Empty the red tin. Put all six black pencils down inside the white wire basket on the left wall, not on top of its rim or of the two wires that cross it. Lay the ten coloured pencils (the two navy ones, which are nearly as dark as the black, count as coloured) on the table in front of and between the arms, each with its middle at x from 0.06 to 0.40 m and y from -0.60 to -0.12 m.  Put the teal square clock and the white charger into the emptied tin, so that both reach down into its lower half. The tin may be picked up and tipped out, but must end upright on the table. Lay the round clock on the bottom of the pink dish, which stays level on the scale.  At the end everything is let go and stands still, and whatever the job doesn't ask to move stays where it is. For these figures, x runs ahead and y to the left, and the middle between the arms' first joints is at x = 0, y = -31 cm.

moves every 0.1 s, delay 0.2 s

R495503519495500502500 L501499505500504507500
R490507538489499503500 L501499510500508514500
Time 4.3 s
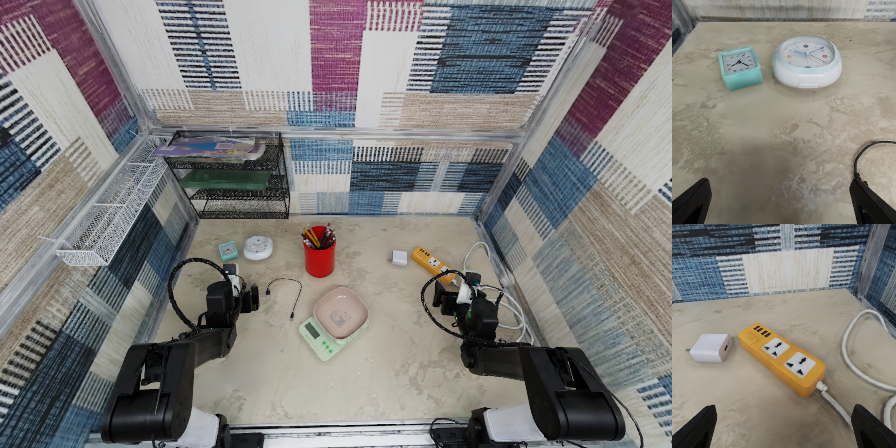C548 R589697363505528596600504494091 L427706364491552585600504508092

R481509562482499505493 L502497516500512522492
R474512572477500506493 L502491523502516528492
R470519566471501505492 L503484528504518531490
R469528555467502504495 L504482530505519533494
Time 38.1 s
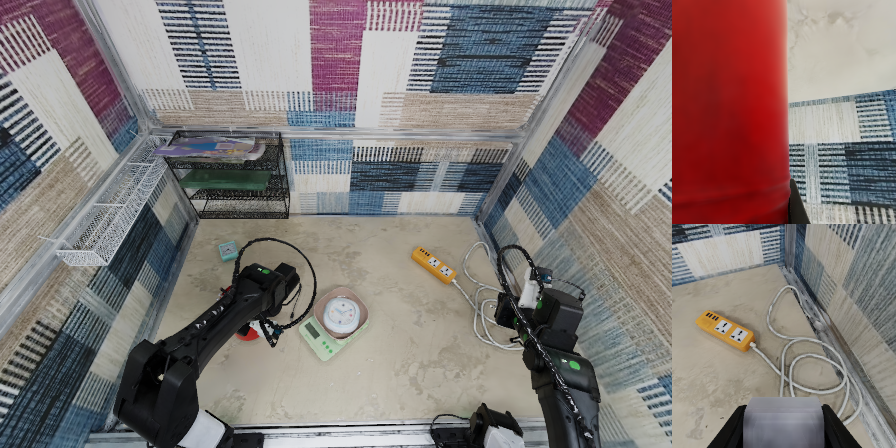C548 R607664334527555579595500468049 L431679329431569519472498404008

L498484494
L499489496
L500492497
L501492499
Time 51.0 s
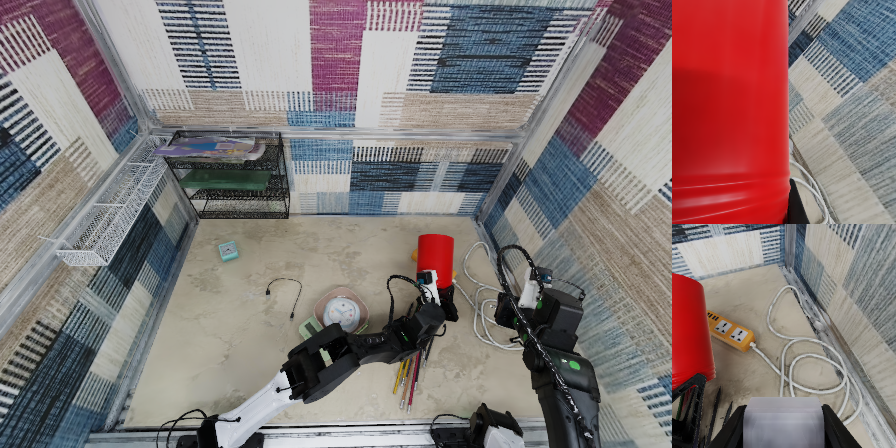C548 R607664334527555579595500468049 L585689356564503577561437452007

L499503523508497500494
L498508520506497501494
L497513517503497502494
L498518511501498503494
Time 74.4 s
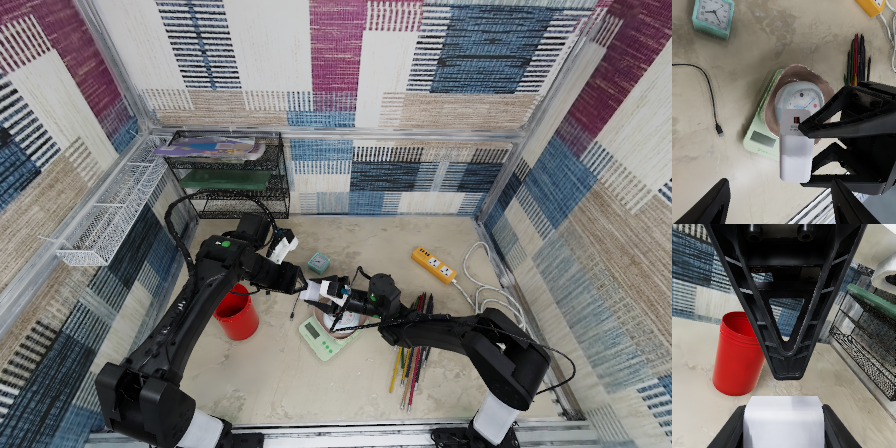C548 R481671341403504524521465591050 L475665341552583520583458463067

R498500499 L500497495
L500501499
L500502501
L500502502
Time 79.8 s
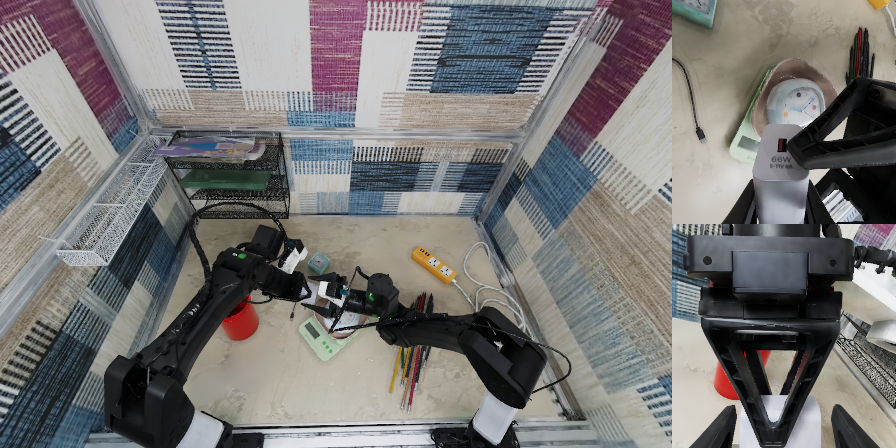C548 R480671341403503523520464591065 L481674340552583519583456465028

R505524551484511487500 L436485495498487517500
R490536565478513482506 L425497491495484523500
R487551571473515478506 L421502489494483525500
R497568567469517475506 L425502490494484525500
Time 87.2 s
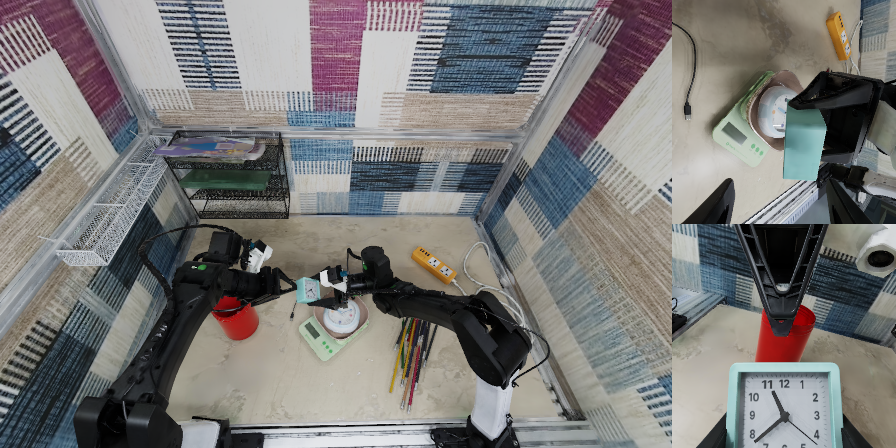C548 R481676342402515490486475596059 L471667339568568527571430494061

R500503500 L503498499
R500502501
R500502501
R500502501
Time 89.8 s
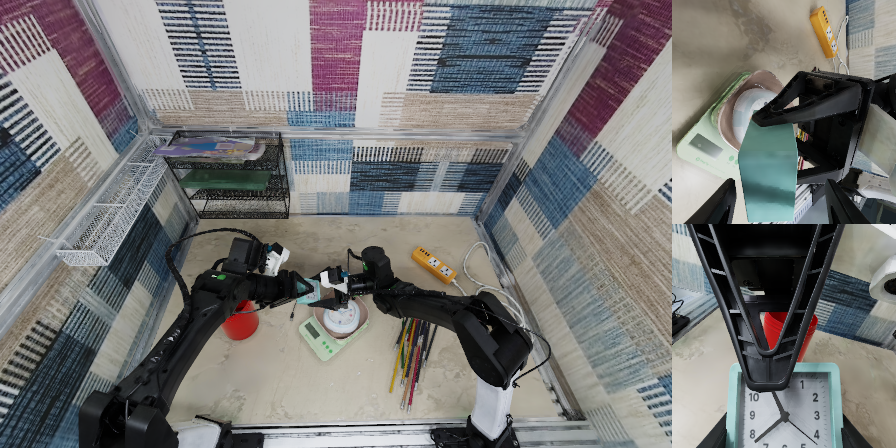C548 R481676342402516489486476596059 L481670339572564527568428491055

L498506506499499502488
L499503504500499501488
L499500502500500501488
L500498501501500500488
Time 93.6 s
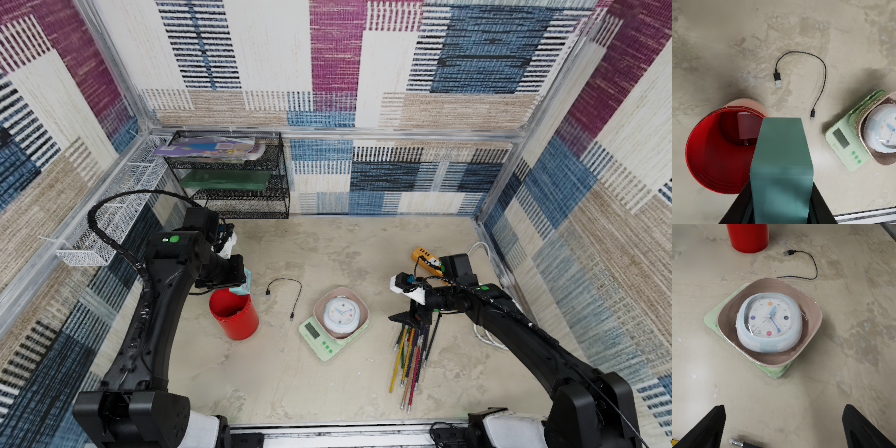C548 R547686337433570523529496596080 L436664343509595530599489505031

R559520468485511478505 L480510492491500510500
R550515471487509481505 L487509493492500507500
R537509476490507486500 L491509494493500504500
R528504480493505489500 L493509494493500503500
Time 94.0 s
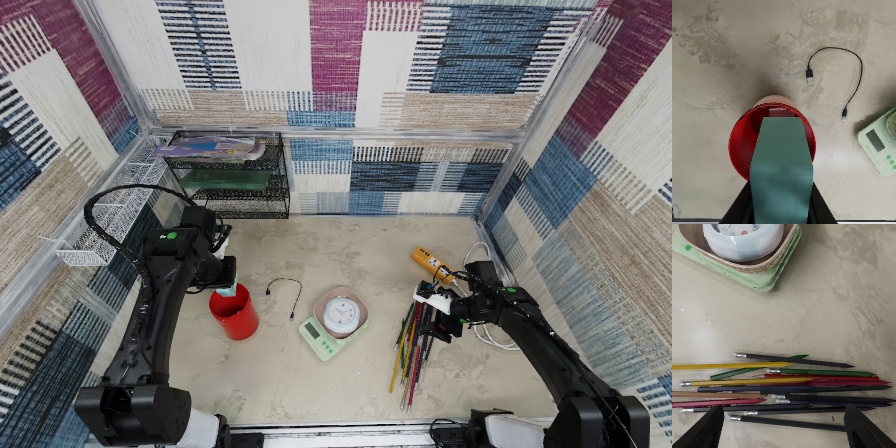C548 R564692331451584521541501591084 L432664342501596528600497505031

R516499485496502493500 L494509494493500503500
R508497488498500496500 L494509494493500502500
R503495489 L496508495494500502500
R501495490 L497505497496500501500
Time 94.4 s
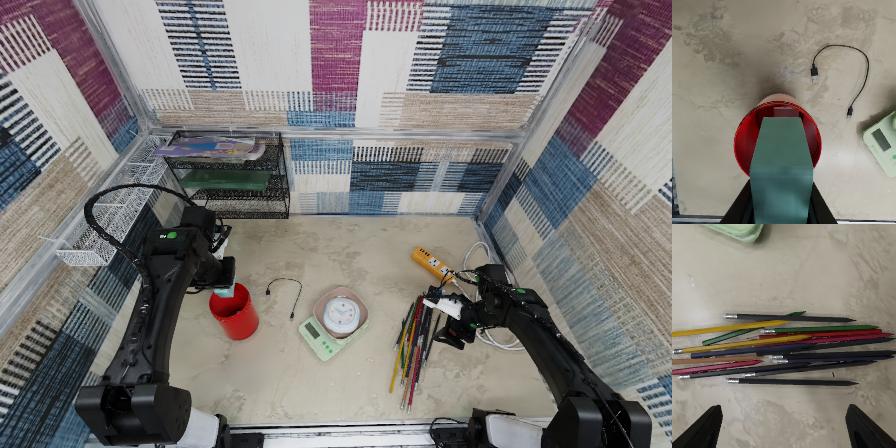C548 R570694329460589519545501589084 L430666341499597525600499505031

R501494491 L499501498
R500494491
R500495493
R500497495
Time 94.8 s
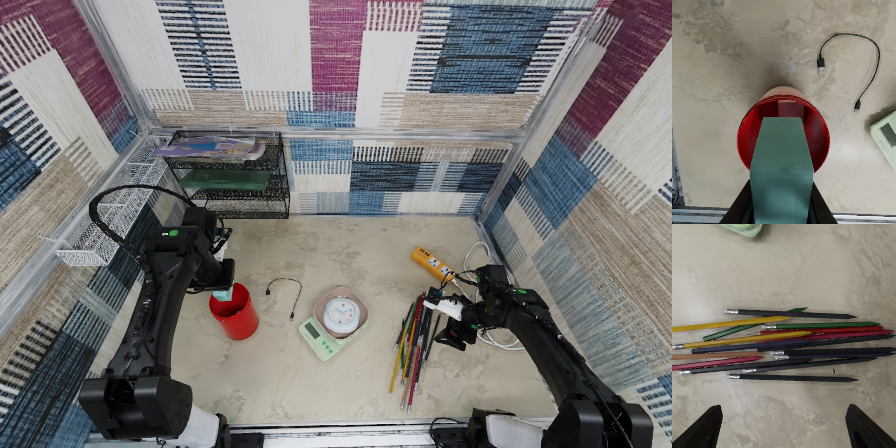C548 R571694328460590519544500590084 L430666341499598522600500505031

R500499498
hold
hold
hold
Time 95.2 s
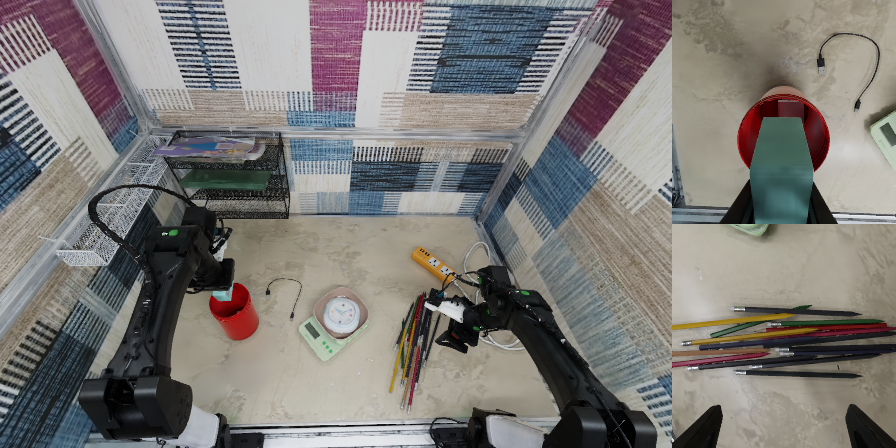C548 R571693326460590518544501590084 L430666341499598522600500505031

hold
R506495502503507501494 L500518501495500500500
R512490504505514502494 L500535501491500499500
R519484505509523504489 L500550501485500498500
R522484504510528505491 L500558501482500498500
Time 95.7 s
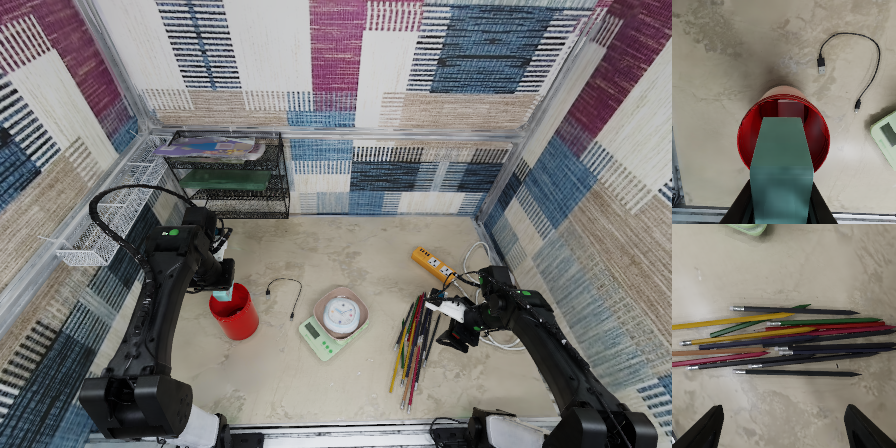C548 R573691327461589522548499588079 L430669341499598519600500505031

R523486504509531507489 L500554502486500498500
R523487505509531508490 L501550501491501498500
R524486508509532508489 L501543500495501498500
R524486509510532508489 L502539501497501498500
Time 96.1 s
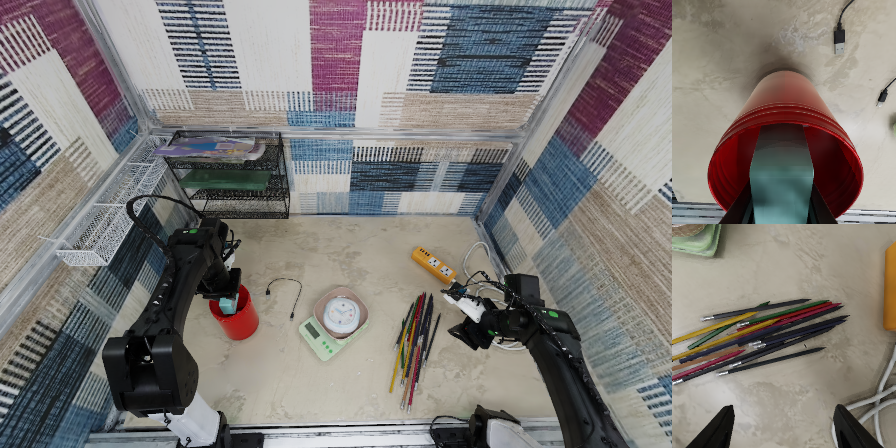C548 R581684328468584545572490569063 L429686340500600501600500505031

R525485510511533508489 L503533502
R528485510511533508489 L503528501
R530485511512534508489 L503518501
R531484512512535508489 L503511500
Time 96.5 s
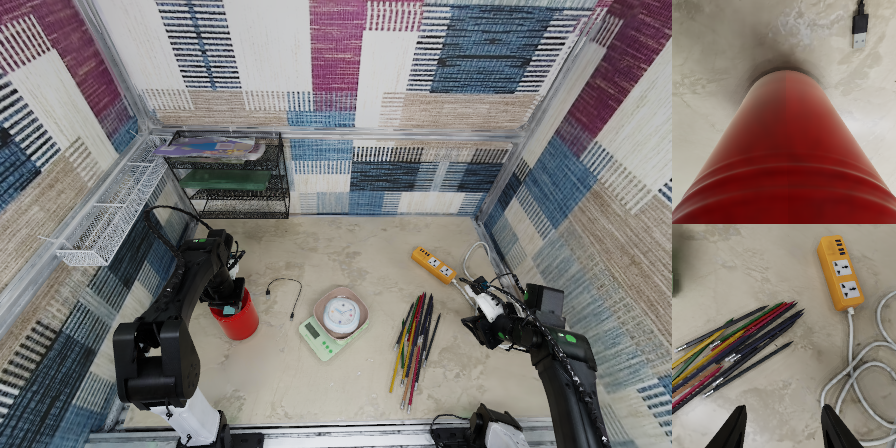C548 R588677329480576562590489542047 L429696340500600498600500505031

R532484512513535507489 L503508499500500499514
R533482513513535507489 L503508498499500499507
R534482512513534507489 L503508496
R533482512513533506489 L503508496
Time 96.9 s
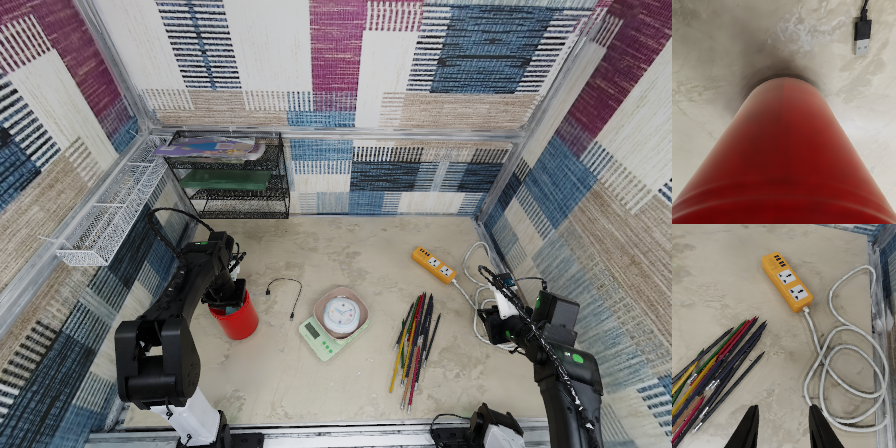C548 R596671330498567574599491510030 L429697341500600500600500505037

R529485511512529505489 L502491496500500499500
R525486510511525504492 L502473496501500499500
R520489509510520503494 L502452497505500500500
R517490508509516502500 L502436497509500500500
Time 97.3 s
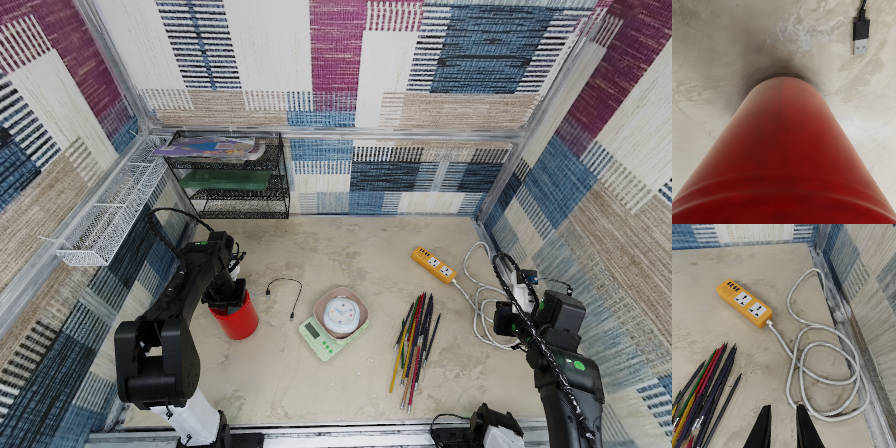C548 R603667332516562577598496482015 L429696341500600499600500505037

R512492508508511501500 L522440486510502501500
R508494507507507500500 L542448474510504501500
R505495507506504500500 L564469461505506500500
R503497507505503500500 L575485456500506500500
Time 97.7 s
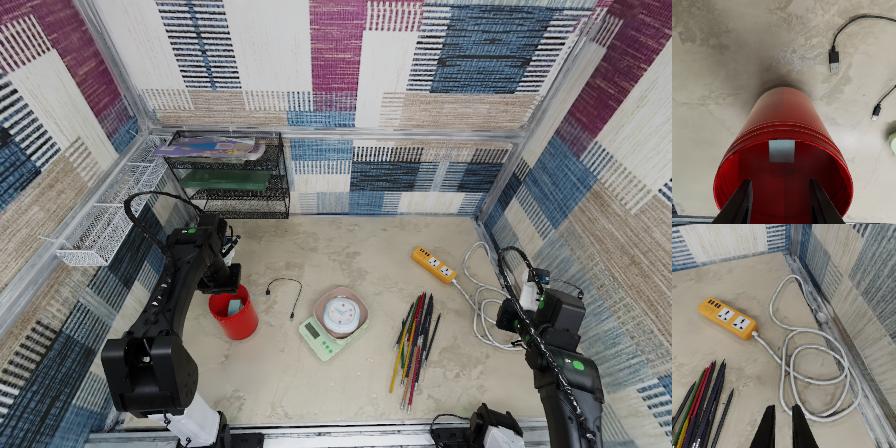C548 R607665332524559577596499471012 L433677343499599513600501502037

R503498507504502500500 L571497448497503500500
R503499507504502500500 L565504442495502501500
R502499506503502499500 L561505440496501501500
R501498505 L560503442498501501500
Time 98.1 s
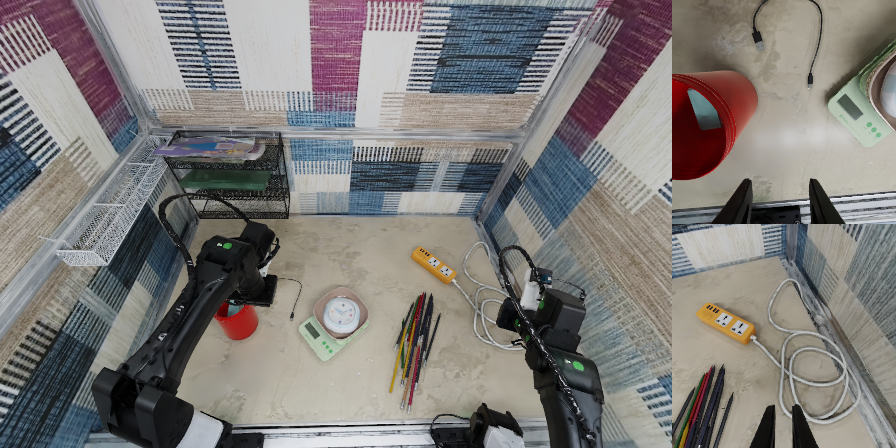C548 R607665332526557578595499469012 L460673329502599515599500487037

R501498503 L564505453499500501500
R502498501 L567509462499500502500
L571514479499499502500
L576517492500499502500
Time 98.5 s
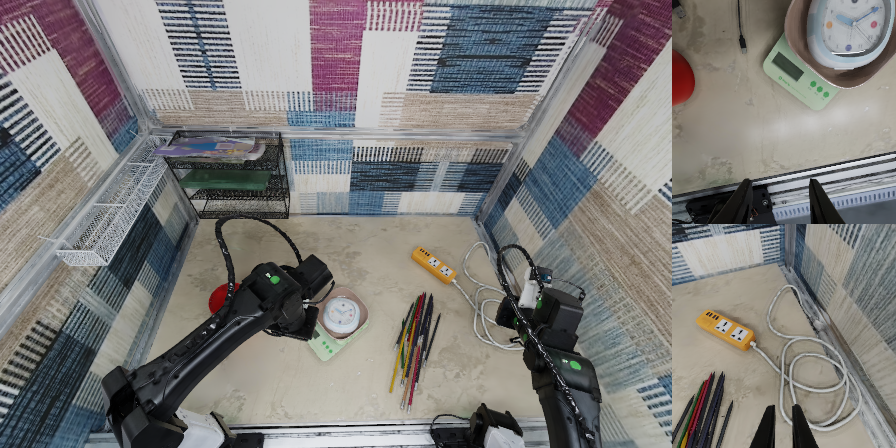C548 R607664334527555579595499468012 L487674311503599512597500474037

L578522498501499501500
L578526498502500500500
L576532491502501499500
L574536484501502499500
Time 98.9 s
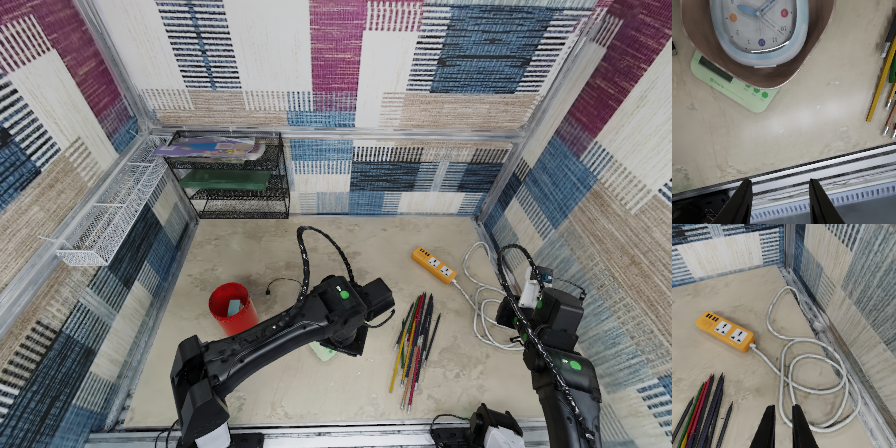C548 R607664334527555579595499468012 L510681310501599511596502470037

L571540477501502499500
L568543474501502500500
L559546472501501500494
L552547472502501500494
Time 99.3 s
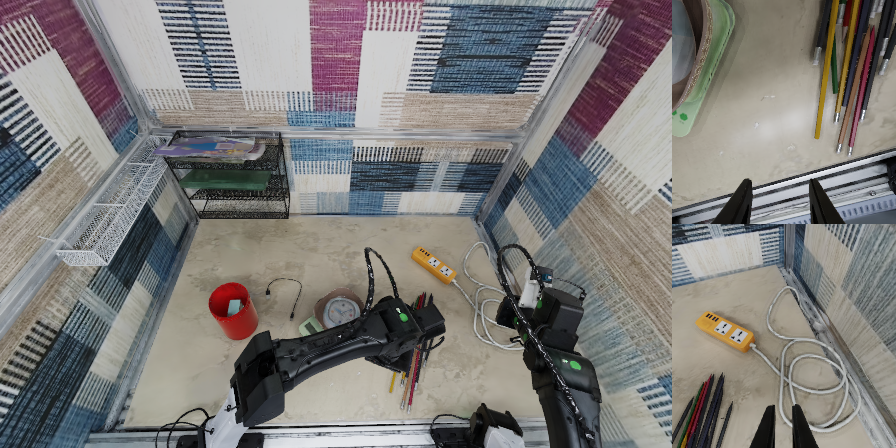C548 R607664334527555579595499468012 L535694304502599511593502464037

L538545478502499500488
L531541485502498500488
L522532492502497500488
L518524495502497499490
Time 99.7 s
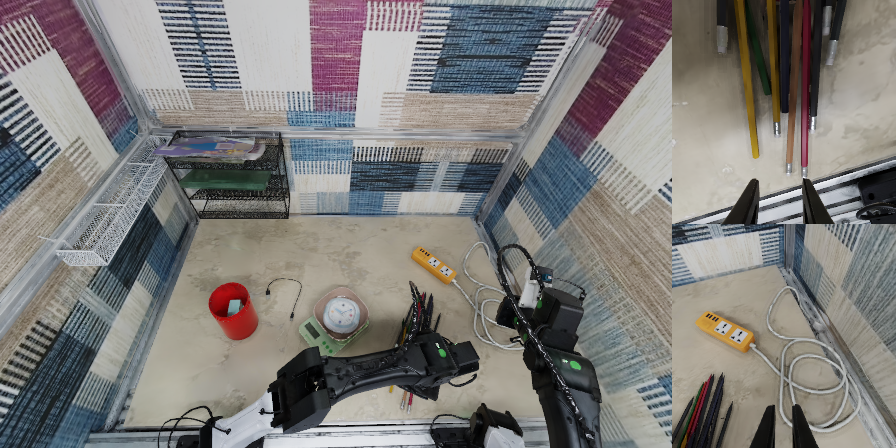C548 R607664334527555579595499468012 L550710294502599511592502461020

L509514498502497500494
L504508498
L501505499
L500505499
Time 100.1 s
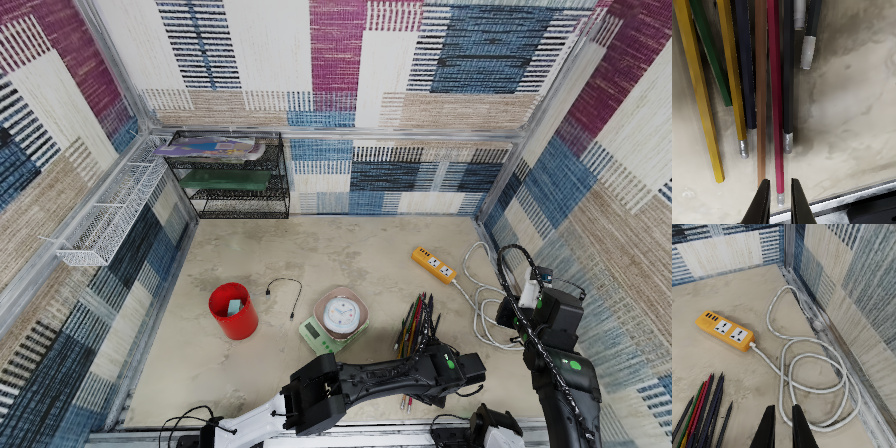C548 R607664334527555579595499468012 L553714294503599511593501463013

L500505498
L499505498
L499506498
L498505498
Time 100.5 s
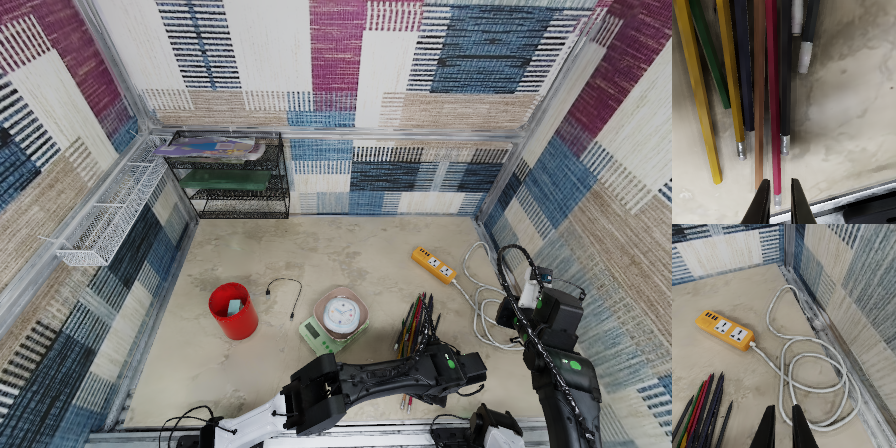C548 R607664334527555579595499468012 L554714295503599512593501464013

L498503498
L499501499
L499501500
hold
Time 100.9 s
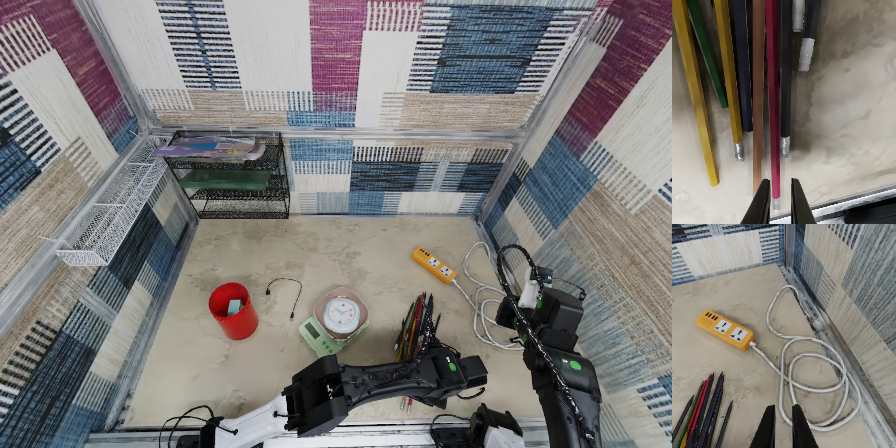C548 R607664334527555579595499468012 L554715294502599513593502464013

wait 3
L501505497497501501495
L502509494493501502495
L503510492492501502500
L501509491491501503500
L499504491493501502500
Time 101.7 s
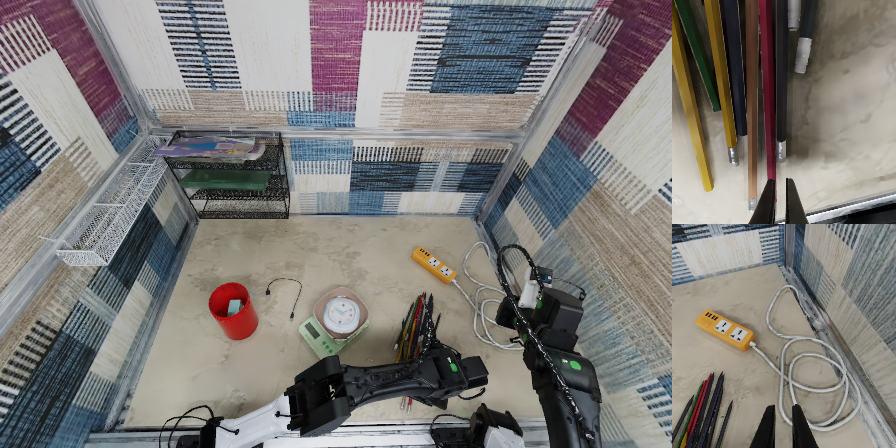C548 R607664334527555579595499468012 L555717294502599511593502464006

L498500494495501501500
L497501495496501501500
L498503496496501500500
L498506496497501500500
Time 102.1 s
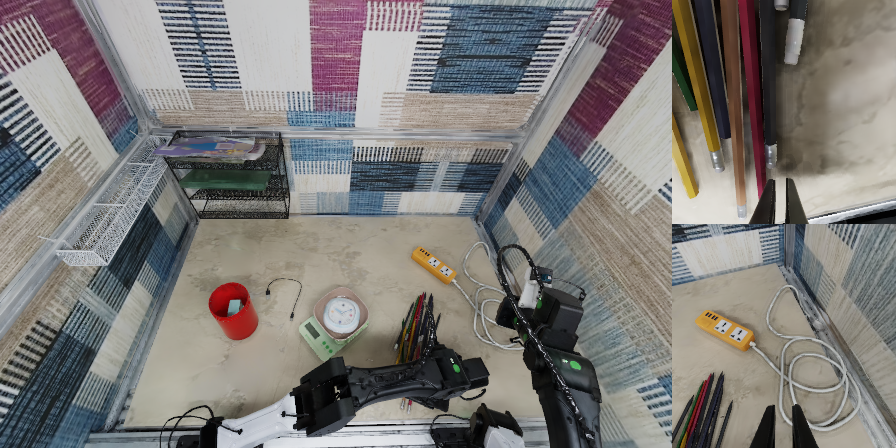C548 R607664334527555579595499468012 L555719292500600507593503464006

L498508496497501500500
L498509497497501500500
L500507498
L501505497497501499500
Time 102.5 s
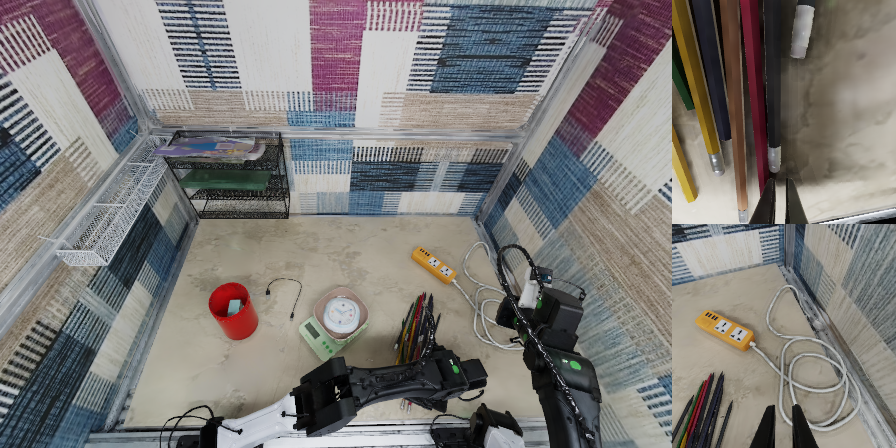C548 R607664334527555579595499468012 L554721292498600507593504464006

L500503497
L500503497
L500503497
L500503497
L500503497
L500503497
L500503497
L500503497
L500503498
L498502499498500499507
L495500500498500499507
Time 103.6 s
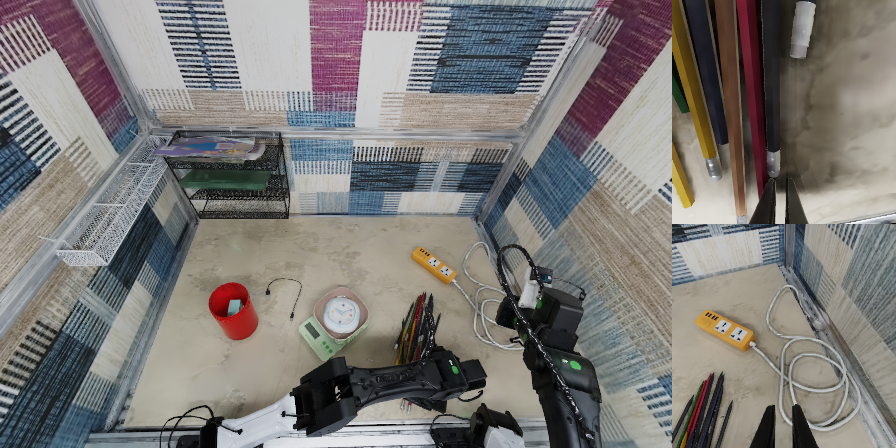C548 R607664334527555579595499468012 L554721292499600507593504463007

L496500499498500499505
L498501499
L498500498
L498501498
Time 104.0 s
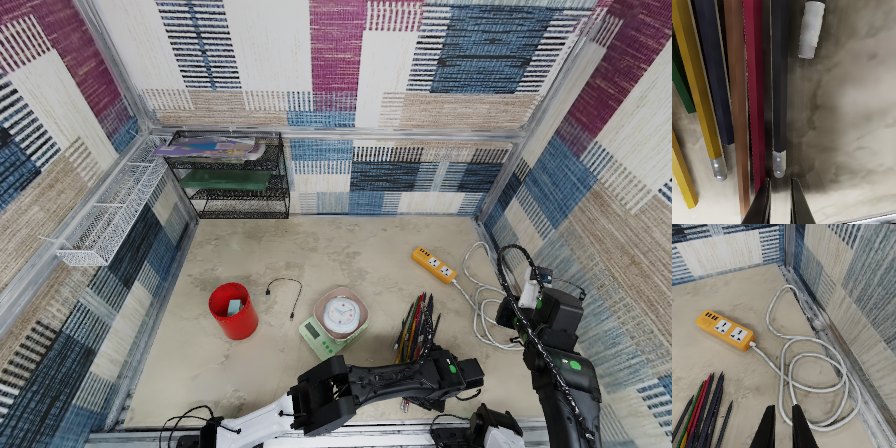C548 R607664334527555579595499468012 L554721292499600506593503464012

L500501503
L502501508
L504501513
L506501517
L505502518
L502502517
